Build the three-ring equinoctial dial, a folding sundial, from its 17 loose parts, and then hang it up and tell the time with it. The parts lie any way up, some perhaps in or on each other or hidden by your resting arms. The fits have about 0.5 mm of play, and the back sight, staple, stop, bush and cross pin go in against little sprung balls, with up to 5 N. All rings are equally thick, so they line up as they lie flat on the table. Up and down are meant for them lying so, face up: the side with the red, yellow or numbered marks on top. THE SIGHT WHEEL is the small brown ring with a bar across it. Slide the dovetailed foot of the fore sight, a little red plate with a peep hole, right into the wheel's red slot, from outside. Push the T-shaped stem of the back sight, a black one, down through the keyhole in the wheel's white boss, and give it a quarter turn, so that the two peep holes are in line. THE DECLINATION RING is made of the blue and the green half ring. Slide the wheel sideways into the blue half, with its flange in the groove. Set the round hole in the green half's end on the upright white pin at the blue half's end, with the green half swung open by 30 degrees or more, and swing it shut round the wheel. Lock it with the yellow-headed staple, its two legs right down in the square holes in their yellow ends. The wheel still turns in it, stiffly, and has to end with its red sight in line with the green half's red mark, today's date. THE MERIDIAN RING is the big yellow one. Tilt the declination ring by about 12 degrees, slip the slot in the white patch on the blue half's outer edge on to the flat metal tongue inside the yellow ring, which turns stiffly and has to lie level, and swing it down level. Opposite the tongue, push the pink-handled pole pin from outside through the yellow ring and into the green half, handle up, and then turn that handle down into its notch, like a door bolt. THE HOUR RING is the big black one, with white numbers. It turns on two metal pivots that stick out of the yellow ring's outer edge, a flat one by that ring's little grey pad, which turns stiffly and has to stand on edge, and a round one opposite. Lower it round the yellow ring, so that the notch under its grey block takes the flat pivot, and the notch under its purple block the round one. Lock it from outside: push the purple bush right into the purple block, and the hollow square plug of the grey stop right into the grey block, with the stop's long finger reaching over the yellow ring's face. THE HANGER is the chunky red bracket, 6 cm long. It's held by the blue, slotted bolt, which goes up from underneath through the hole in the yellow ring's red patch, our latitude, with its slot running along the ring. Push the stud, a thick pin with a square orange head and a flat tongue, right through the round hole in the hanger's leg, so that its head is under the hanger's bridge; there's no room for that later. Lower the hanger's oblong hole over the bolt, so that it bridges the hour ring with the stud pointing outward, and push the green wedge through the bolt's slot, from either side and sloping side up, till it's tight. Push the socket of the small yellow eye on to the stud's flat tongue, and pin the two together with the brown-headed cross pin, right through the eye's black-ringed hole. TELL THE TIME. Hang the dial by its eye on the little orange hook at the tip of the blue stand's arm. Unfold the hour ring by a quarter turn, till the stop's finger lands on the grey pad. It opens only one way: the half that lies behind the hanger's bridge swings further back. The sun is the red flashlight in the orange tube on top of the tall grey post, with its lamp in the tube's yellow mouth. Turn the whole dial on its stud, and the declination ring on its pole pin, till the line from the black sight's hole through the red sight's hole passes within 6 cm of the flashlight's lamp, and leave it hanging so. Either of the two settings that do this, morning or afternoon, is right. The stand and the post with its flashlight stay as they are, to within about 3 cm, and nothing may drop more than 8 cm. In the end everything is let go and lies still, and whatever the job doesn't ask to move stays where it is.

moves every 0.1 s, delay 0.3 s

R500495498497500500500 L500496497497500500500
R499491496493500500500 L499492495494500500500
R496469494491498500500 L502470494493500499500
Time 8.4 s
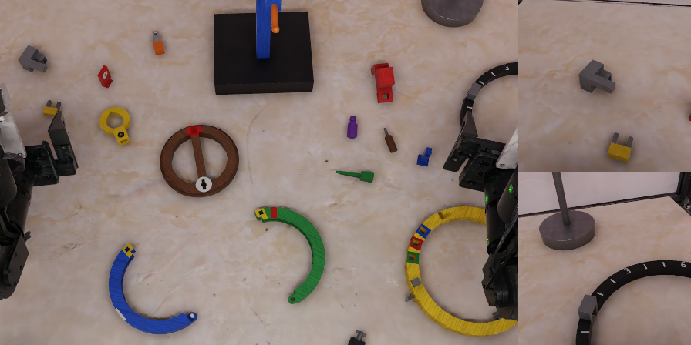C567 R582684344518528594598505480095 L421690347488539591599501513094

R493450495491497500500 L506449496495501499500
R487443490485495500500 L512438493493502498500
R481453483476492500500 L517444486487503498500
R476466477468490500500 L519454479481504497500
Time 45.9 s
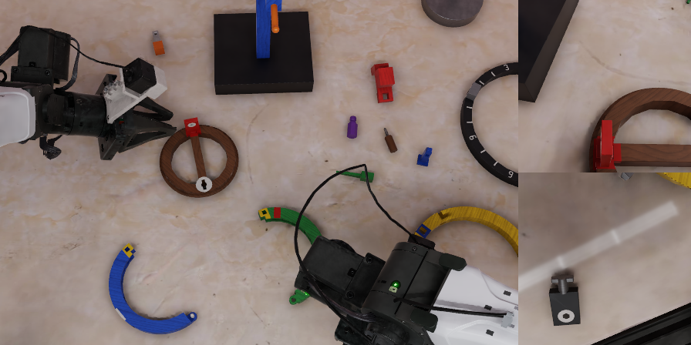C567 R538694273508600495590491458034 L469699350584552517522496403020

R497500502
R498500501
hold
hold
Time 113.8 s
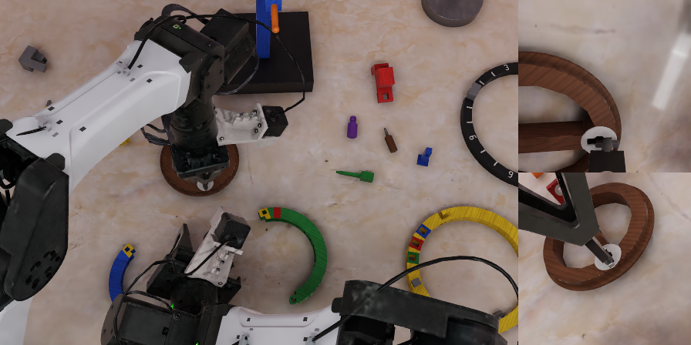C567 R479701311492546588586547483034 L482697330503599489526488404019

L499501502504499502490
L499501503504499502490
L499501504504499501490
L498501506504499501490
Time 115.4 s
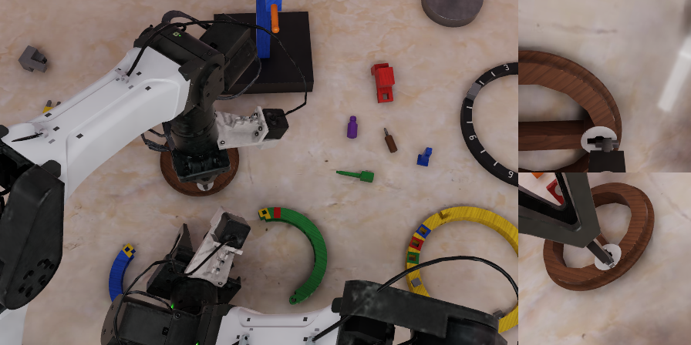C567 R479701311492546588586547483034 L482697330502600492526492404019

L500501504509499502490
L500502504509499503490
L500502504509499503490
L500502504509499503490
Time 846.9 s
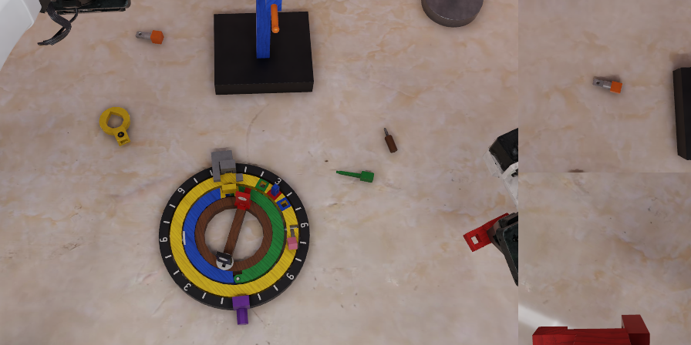C567 R570670302482591538590500544025 L453659377505585552600493501029

L501499502
L500499502
L500499502
hold
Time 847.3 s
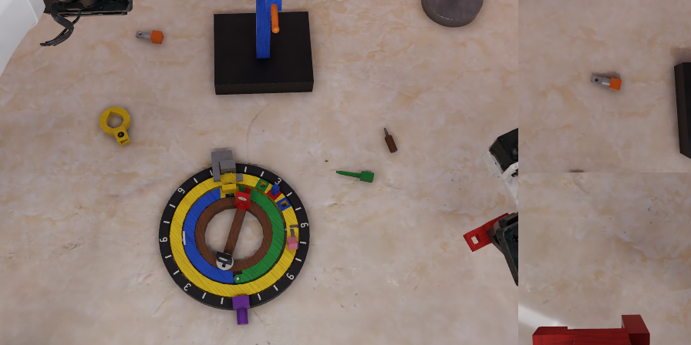C567 R570670302482591538590500544025 L453662377506586550600493500029

hold
hold
hold
hold
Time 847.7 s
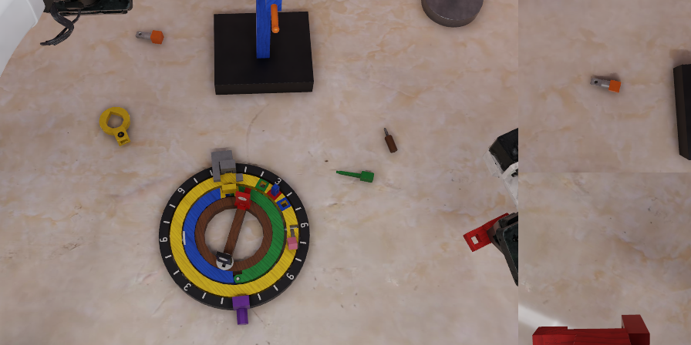C567 R570670302482591538590500544025 L453661377506586551600493499029

L502503500500496498500
L504506501499492495500
L505513503497486492500
L506520504495482490500
L507524505494479489500
L508521506494478488500
L507517507495477488500
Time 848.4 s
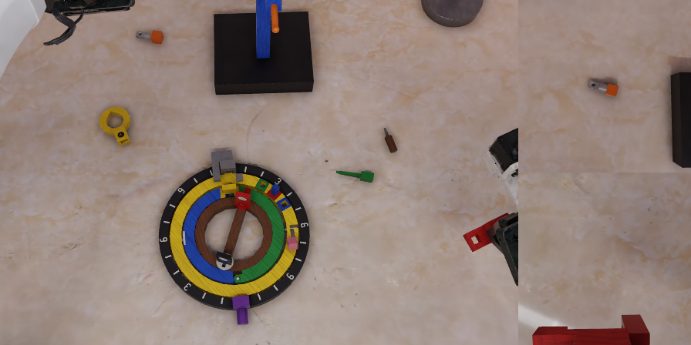C567 R570670302482591538590500544025 L454662378506586551599490504029

L507515506496476488500
L507518503494476488500
L507520502494476488500
L508521502493476488500
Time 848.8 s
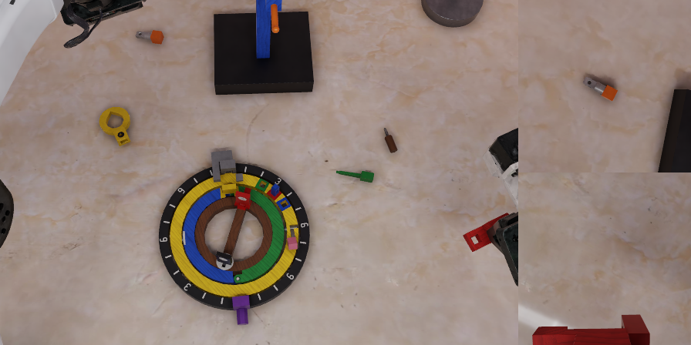C567 R570670302482591538590500544025 L454670381505588547595481525029

L508521500493475489500
L509521501493475489500
L509521499493475489500
L509522499492475490500
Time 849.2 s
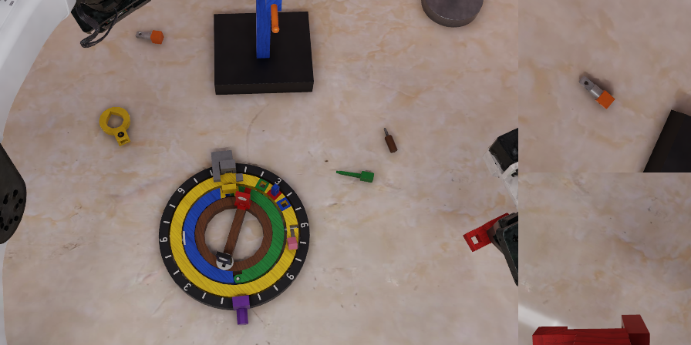C567 R570670302482591538590500544025 L455676384505590544583472549029

L509522498492475490500
L509522498492475491500
L509523496491475491500
L508523496491476492500
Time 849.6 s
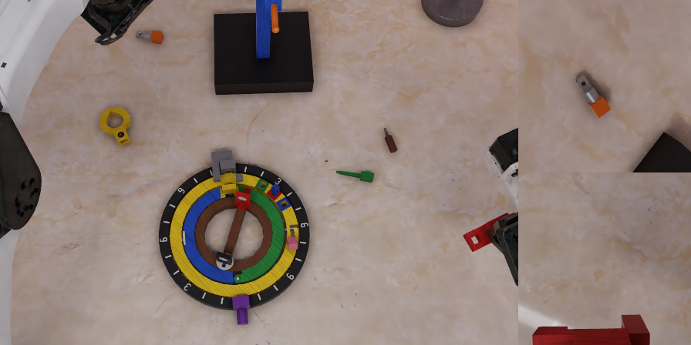C567 R570670302482591538590500544025 L457682387504591541565466568029

L508522495491478493500
L507519492492482495500
L507516491493485496500
L506513491493487497500
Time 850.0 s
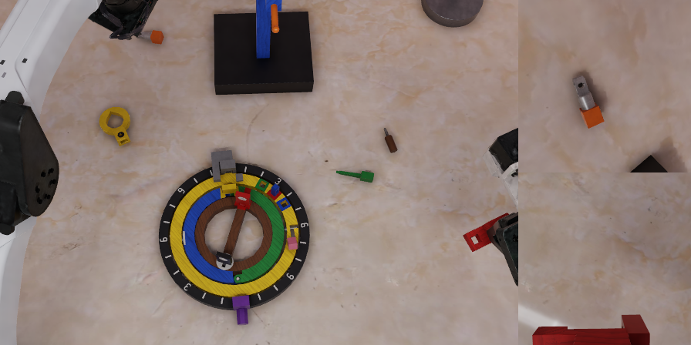C567 R570670302482591538590500544025 L458688390504592538545465582029

L506511493494488497500
L506512494494489498500
L506514491493490498500
L506515491493491498500
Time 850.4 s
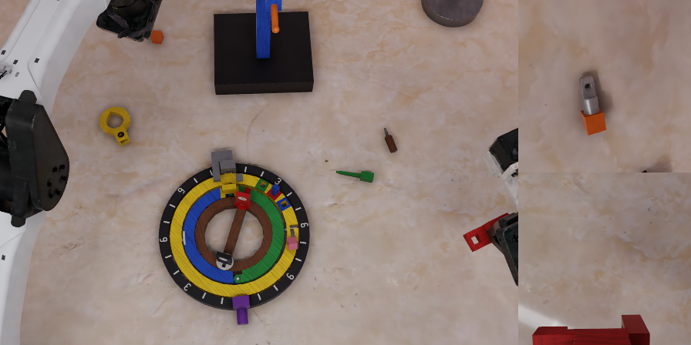C567 R570670302482591538590500544025 L459692391503593536531465589029

L505512489494494499500
L505509489494496500500
L505507488495498501500
L505507489495498501500
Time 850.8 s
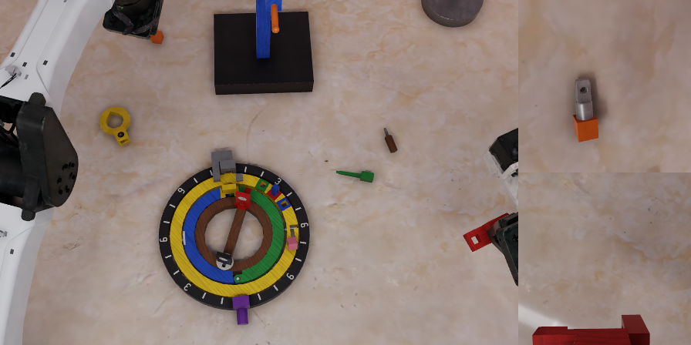C567 R570670302482591538590500544025 L459694393503594535522465591029

L505507488495499501500
L505507488495499501500
L504506489495500502500
L502505491496500502500
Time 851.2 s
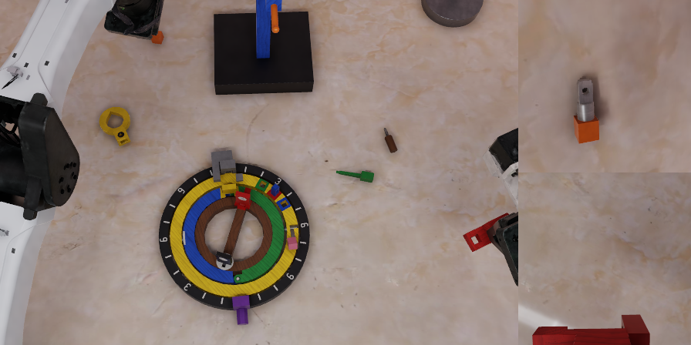C567 R570670302482591538590500544025 L459695393503594534519466592029

L499503495
L497501500
L497501501
L497500502
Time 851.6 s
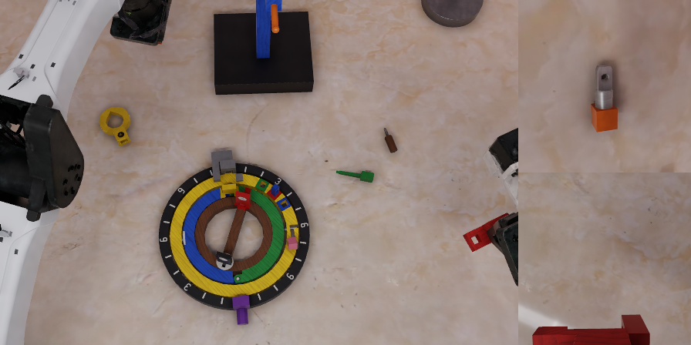C567 R570670302482591538590500544025 L461696390503595530519470593029

L497498503
L498498503
L499498502
hold
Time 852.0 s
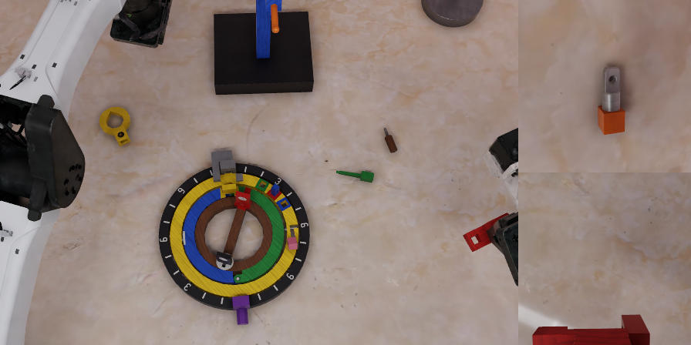C567 R570670302482591538590500544025 L461697389502596529519471594029

hold
hold
L498507504
L496513507501499499500
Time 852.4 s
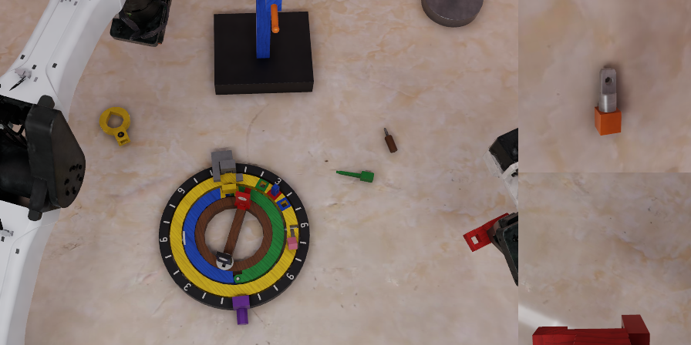C567 R570670302482591538590500544025 L461696390501595530519470593029

L497520509
L497525509
L497520507
L496518506
L496515505
L496514505
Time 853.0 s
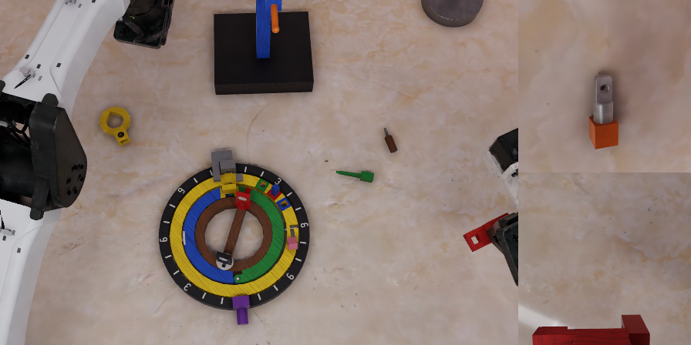C567 R570670302482591538590500544025 L461700392502595531519469593029

L496515504
L496515504
L496514503
L496512504
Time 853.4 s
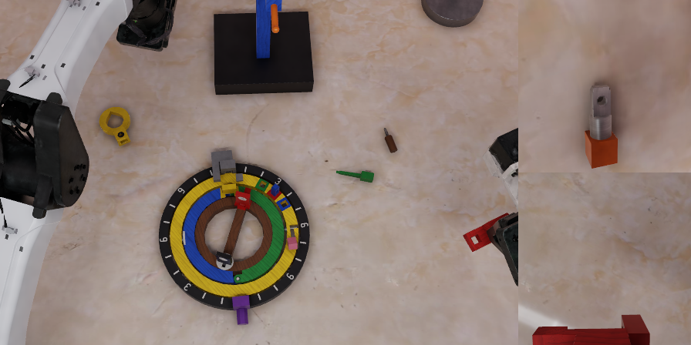C567 R570670302482591538590500544025 L462703393502595532519469593029

L496508505
L496508505
L496508506
L496506505
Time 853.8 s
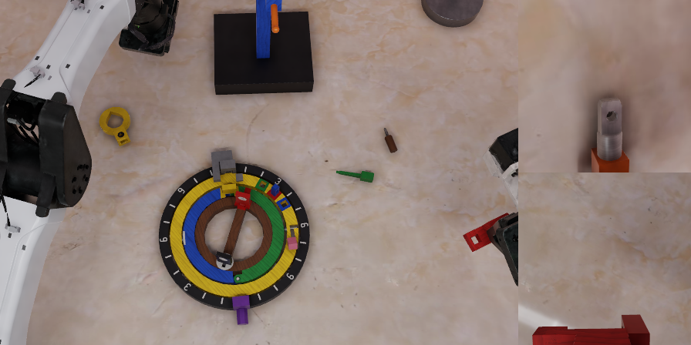C567 R570670302482591538590500544025 L461707393501595530519470593029

L496505504
L497501504
L497500504
L496501503
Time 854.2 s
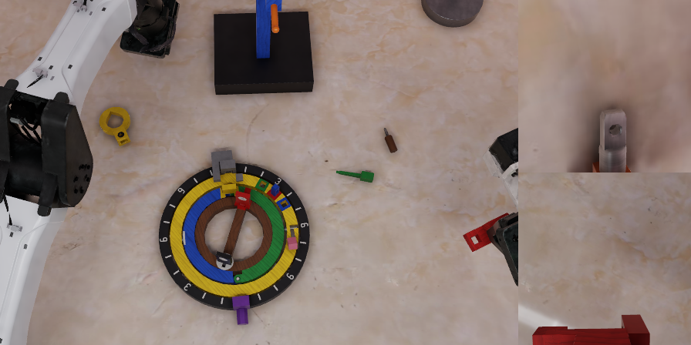C567 R570670302482591538590500544025 L461709393501595530519470594029

L496500503
L497501503
L499501502
hold
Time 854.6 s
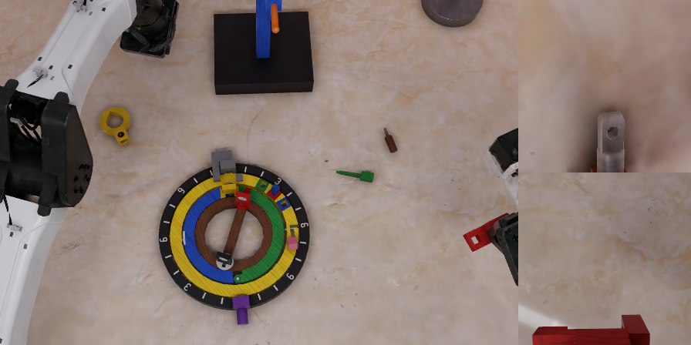C567 R570670302482591538590500544025 L461709394501595531519470593029

L502500500
L502499500
L502499500
L502499499
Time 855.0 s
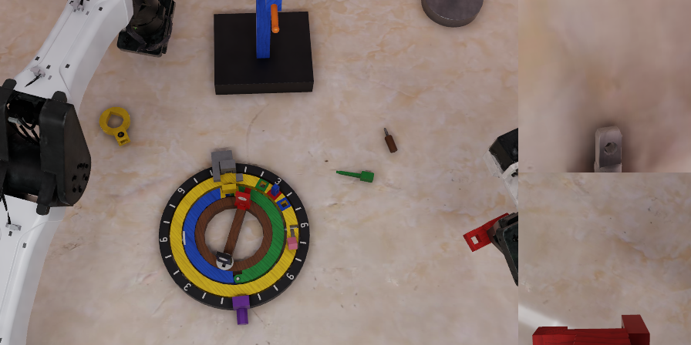C567 R570670302482591538590500544025 L460710394501595531518469594029

hold
hold
hold
L501499500499500500478
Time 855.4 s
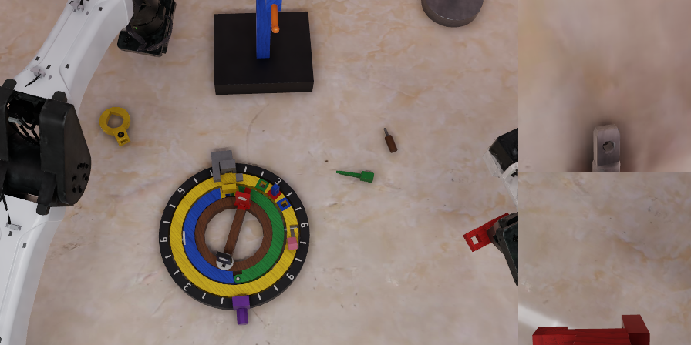C567 R570670302482591538590500544025 L460710394502595531518469593029

L501499500499500500478
L501500499499500500489
L499504495498500501490
L499504495498500501491
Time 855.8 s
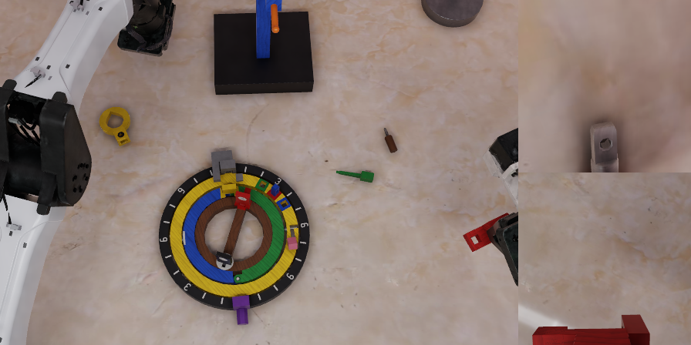C567 R570670302482591538590500544025 L460709395502595532518468593017

L500500498499500501490
L500496497
L501491498
L501485500
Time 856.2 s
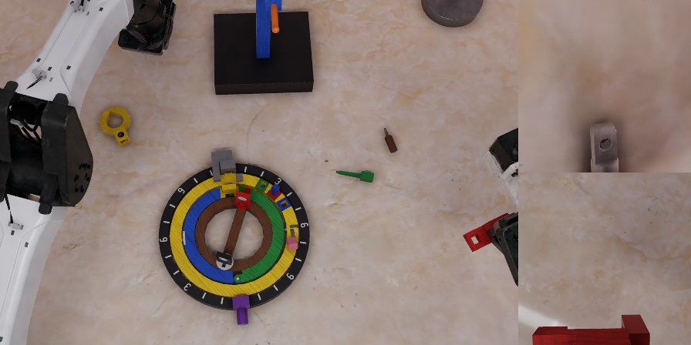C567 R570670302482591538590500544025 L460709395502595531518469593017

L500480502
L499481499
L498484496500500500490
L499492496
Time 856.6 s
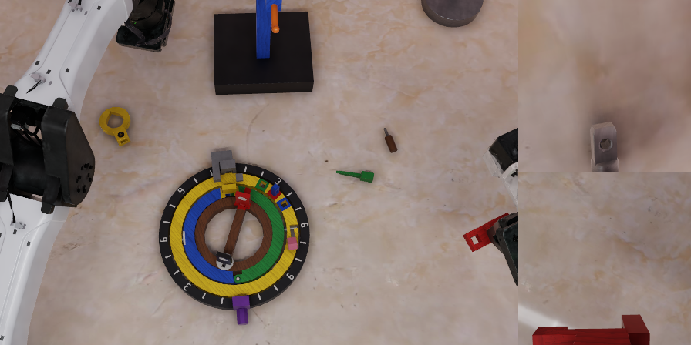C567 R570670302482591538590500544025 L460706395502595531518469593017

L499495498
L501494501
L501494503
L502493504
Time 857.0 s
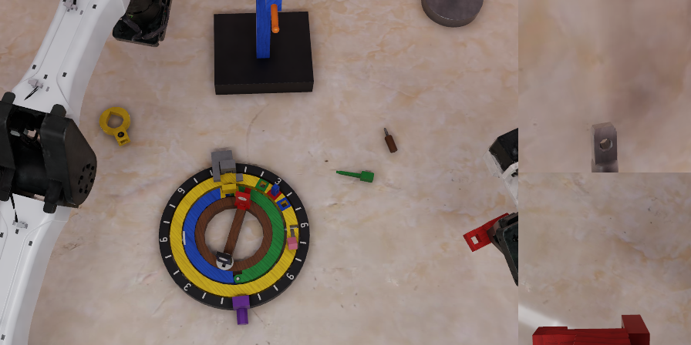C567 R570670302482591538590500544025 L460702394502595530518470594017

L502493504
L502494504
L501496503
L500498502
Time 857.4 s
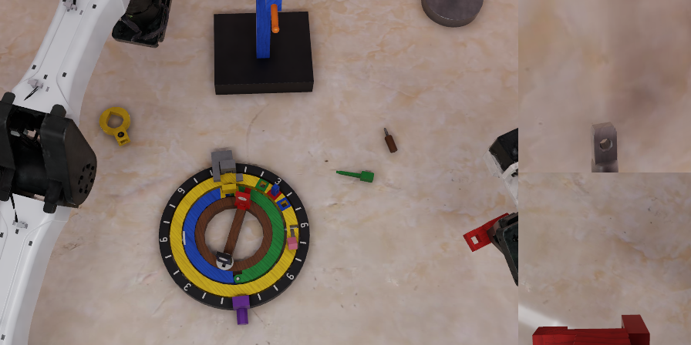C567 R570670302482591538590500544025 L460702393502595530518470594017

hold
hold
hold
L500498500
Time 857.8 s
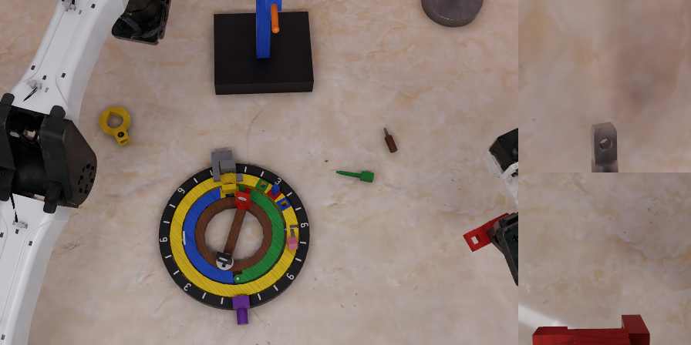C567 R570670302482591538590500544025 L460701394502595531518469593017

L500496498
L500494496
L498493492
L497492487
L497485485
L500469500510500497490
L500471501510500497490
L500478500508500498490
L501485500505500499490
